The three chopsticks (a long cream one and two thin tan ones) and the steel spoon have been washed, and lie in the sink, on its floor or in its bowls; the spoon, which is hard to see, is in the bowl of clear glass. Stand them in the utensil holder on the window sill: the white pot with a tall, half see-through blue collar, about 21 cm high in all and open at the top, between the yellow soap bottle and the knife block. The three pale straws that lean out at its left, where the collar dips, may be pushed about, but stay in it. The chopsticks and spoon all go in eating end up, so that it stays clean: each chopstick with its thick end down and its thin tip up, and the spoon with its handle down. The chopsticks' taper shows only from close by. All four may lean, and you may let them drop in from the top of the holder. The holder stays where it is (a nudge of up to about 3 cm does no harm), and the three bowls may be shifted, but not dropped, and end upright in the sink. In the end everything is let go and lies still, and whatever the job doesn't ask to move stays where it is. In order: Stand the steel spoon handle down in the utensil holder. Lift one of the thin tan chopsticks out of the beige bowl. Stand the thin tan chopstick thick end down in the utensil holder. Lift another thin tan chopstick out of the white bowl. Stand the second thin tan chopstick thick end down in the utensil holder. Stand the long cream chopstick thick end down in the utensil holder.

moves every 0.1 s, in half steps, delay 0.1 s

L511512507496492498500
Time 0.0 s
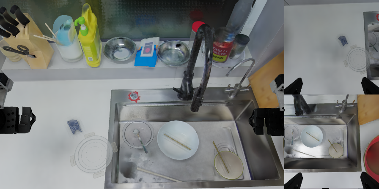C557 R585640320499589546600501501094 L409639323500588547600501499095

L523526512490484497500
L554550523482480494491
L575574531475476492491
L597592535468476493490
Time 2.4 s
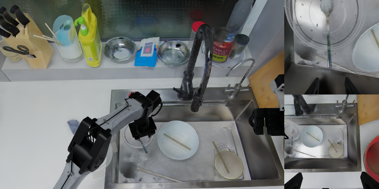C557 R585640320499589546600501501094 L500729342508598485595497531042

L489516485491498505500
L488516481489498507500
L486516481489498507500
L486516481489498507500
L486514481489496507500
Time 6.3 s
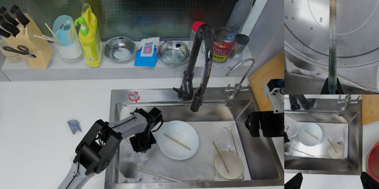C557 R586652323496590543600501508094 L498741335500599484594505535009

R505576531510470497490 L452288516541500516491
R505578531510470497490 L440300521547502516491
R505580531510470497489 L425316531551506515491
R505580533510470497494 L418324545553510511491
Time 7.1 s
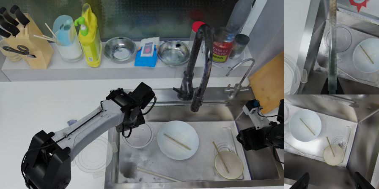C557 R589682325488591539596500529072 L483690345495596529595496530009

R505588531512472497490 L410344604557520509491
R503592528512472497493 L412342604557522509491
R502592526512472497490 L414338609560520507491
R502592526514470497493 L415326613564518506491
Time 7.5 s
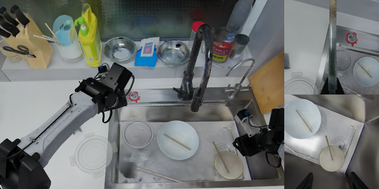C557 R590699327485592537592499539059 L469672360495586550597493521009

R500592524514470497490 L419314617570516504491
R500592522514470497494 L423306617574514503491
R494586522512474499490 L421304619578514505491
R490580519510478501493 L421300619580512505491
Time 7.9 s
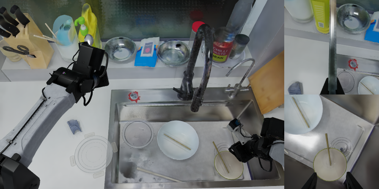C557 R590717327481592536587498550047 L455654377496571570598491515009

R486564517508486503500 L421296619582514507491
R483554512504490504500 L423294619585514510491
R483536507502494504500 L427302622589516516491
R482526500497494506500 L427320622588518522491
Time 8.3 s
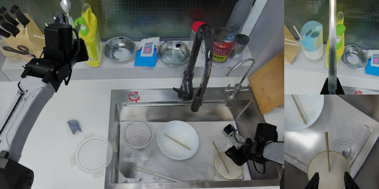C557 R590728328480591535584498554042 L440631394495544590599490511009

R480514496497494506500 L427336622592518528491
R482510494497496506500 L425334616598518531491
R484506495497496506500 L436364605594522525491
R484506495497496506500 L449390592591524518491
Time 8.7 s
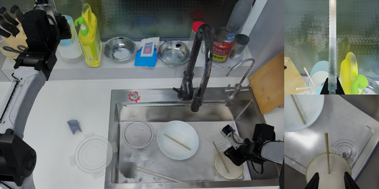C557 R589730328480591535584498555042 L423618418496507600600499504009

R485506493495496506500 L472434568574526509491
R485506493495496506500 L490464547558526501491
R487506493497498506500 L502474524540522500491
R491504493497498506500 L503466510532516501491
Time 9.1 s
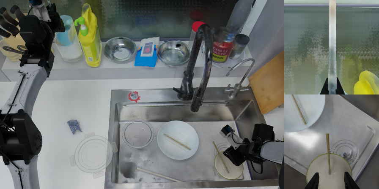C557 R588730328479591535583499555042 L418623430503488599600500497009

R492502495 L501444494528510501491
R496502496 L497430488526506502491
L495428486524506502491
L495434486522504502491
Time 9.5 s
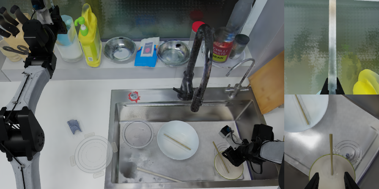C557 R587731327476591534583501556042 L419625432506484599600499494009

L495442488520504502491
L493448487518504502491
L495454489516504501491
L497466492512502501491
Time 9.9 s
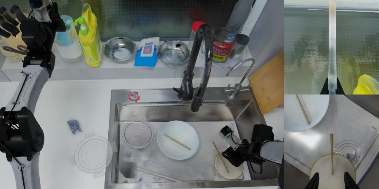C557 R587731327476591533583501556042 L418621432507480598600500493009

L501482494506502501491
L504494498
hold
hold
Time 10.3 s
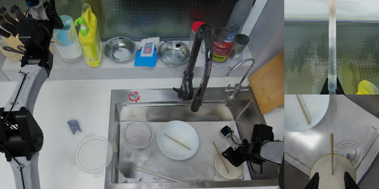C557 R587731327476591533583501556042 L418617431508475596600500491009

hold
R503508516504502496500 L502502500
R503518530508502497500 L502504500502498500491
R498540540509502495500 L504512502
R493552550509502495500 L506518505
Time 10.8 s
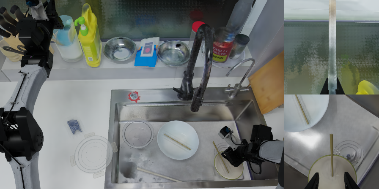C557 R587734328476591533582501557042 L418617431508474596600500491009

R487562551509502495500 L503530508
R489564549507502495500 L503542512
R494554542505502494500 L503554514
R495544534505502494500 L503560516492498499491
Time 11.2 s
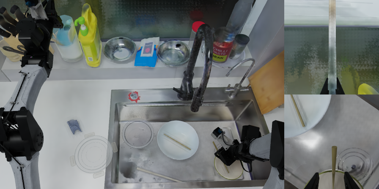C557 R583745332474591532581503558042 L418616430509471595600501491009

R500528526505504494500 L503558516492498499491
R501520516502504496500 L503548514492498499491
R503508512502504496478 L503542510494498499491
R505502511502504496478 L503538510494498499491
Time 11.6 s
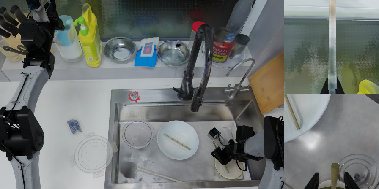C557 R582750334474591532581502559037 L418619431508473596600501491009

R505500511502504496488 L503536508494498499491
R503500508 L503536508494498499491
R503500508 L503536508494498499491
R503500506 L503532508
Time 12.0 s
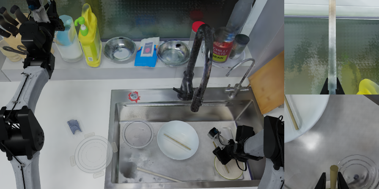C557 R582750335475591532581502559020 L418621432508474596600500492009

R503500506500504496480 L503522506496498502540
R504500504500502498480 L502510504498500502540
R502500502500502498494 L500500500500500502537
L498498500500500500511
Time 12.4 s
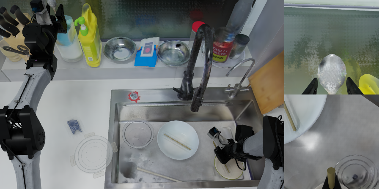C557 R582750335476591533582501558004 L418624433508475597600500492049

L498498500500500500506
hold
hold
hold
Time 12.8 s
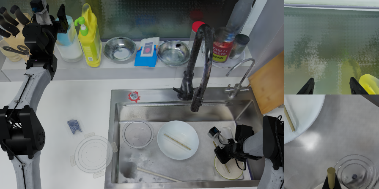C557 R583750335477592533582500557004 L418624433508475597600500492057

R494482497496498504497 L504488482498502500500
R489464493491496505497 L507478467498504498500
R482420516503488506497 L516468431486510495500
R478378542520480506497 L525436400481518492500
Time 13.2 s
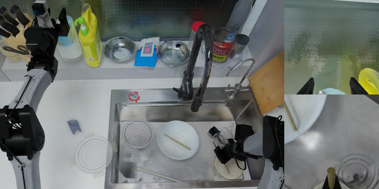C557 R582749335476592530582502558004 L419628432508480598600499492057

R460342569552466505497 L543426363468530481500
R443328579574452505497 L559418339459540470500
R421348553582442503497 L574440332449548463500
R409368534584436502497 L583470337444550459500
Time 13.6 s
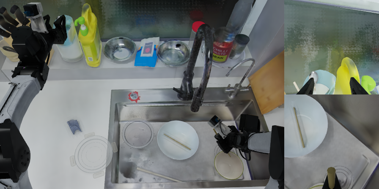C557 R577727345471582548573487567004 L424621413519496598598489481057

R395382510584434500497 L590518348442550459495
R387380502584432500497 L592556352439550460495
R374368493587430498497 L595580356437548462495
R369360486589430498497 L601578357439548462500
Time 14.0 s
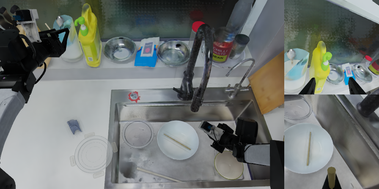C557 R562714345453563562551462577004 L435622390540514591588465467053

R362362475591430498497 L605570357439548462500
R363368465591430498497 L604566355439548462500
R369376458590432500497 L599564356439548462500
R376380451592434500497 L597564356439546462500
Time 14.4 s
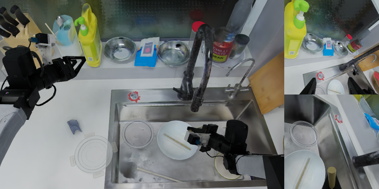C557 R537696340428536559520430568004 L451637369564532570570438464051

R381384443592436502497 L597564358439546462494
R383390435592438502497 L597560358439548464494
R386398429590440504497 L597556366439550464495
R388410428586442506497 L594552372437550464500
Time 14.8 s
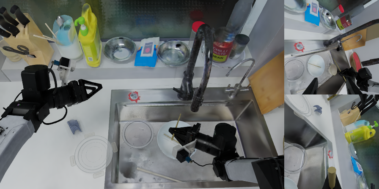C557 R519684332412516545505410543004 L464650353580538546554420473045

R396422432577448509497 L588544390441544466500
R403424443573452511497 L583542409443540469500
R424434455561464512497 L572538436454530476500
R439446464551472511497 L564530456466522481500
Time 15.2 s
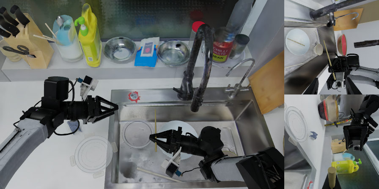C557 R500673321402501518501400508004 L479661338592535515537408490044

R462464478533482507497 L549514468479516488500
R475476490522490504497 L534506475489510493500
R490484497514496503497 L518496482495506493500
R496488500510498503497 L509492487496504496500
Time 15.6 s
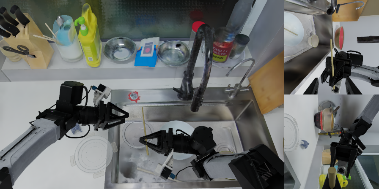C557 R494670318401497510503400497004 L485664335594534508534406495044

R500492502508500503497 L503492488496504496500
R500492502506500503497 L503490488496504496500
R500490502506500503497 L503490488496504496500
R500490502506500503497 L503490488498504496500
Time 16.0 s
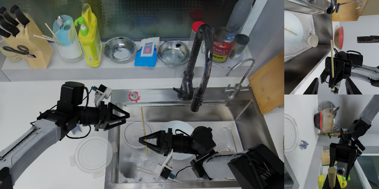C557 R494670318401496510503400496004 L485665335594533508534406496044

R500492502 L503492488498504496500
R500494502 L503492490
L501494492
L501494494
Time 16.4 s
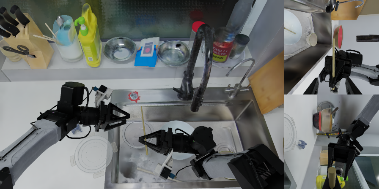C557 R494668318401495509505400494004 L486664334594532506532405497044

L500496496
L500496498
L500494498
L500494500
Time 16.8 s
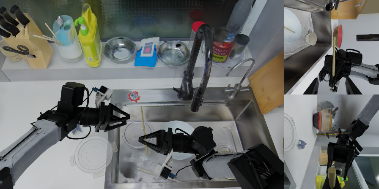C557 R494668318401495509504400494004 L486664334595532505532405497044

L500494500
hold
hold
hold
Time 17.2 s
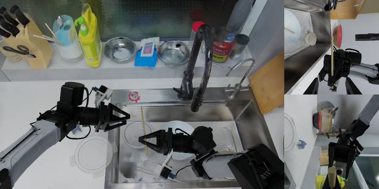C557 R494668318401495509504400494004 L486663334595532506532405496044

L515500511502496500500
L530500521504492500500
L556510521504492500500
L572524523502492500500
L568538520498494502500
